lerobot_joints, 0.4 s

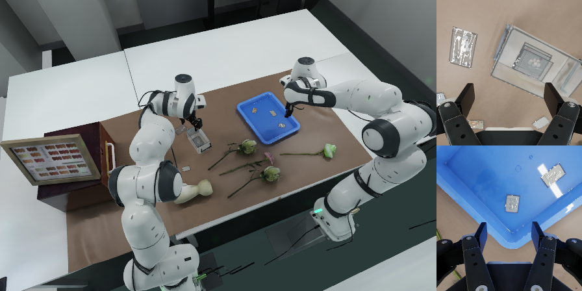R joints 7 -3 -6 -128 -1 125 -55, 514 -392 136, -1 -1 -100, 84 -54 -1, 58. L joints -10 25 -24 -92 13 115 19, 614 136 126, 1 3 -100, -79 -61 -2, 82. Camera -121 250 1150, 48 -18 -86, -35 -94 0
{"right_j1.pos": 7.2, "right_j2.pos": -3.0, "right_j3.pos": -5.9, "right_j4.pos": -128.0, "right_j5.pos": -0.5, "right_j6.pos": 125.0, "right_j7.pos": -54.5, "right_grip.pos": 67, "left_j1.pos": -9.8, "left_j2.pos": 24.9, "left_j3.pos": -23.6, "left_j4.pos": -91.9, "left_j5.pos": 12.7, "left_j6.pos": 115.3, "left_j7.pos": 19.5, "left_grip.pos": 94}

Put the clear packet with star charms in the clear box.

{"right_j1.pos": 7.2, "right_j2.pos": -3.0, "right_j3.pos": -5.9, "right_j4.pos": -128.0, "right_j5.pos": -0.5, "right_j6.pos": 125.0, "right_j7.pos": -54.5, "right_grip.pos": 66, "left_j1.pos": -14.1, "left_j2.pos": 33.6, "left_j3.pos": -14.6, "left_j4.pos": -78.4, "left_j5.pos": 8.5, "left_j6.pos": 111.6, "left_j7.pos": -21.4, "left_grip.pos": 100}
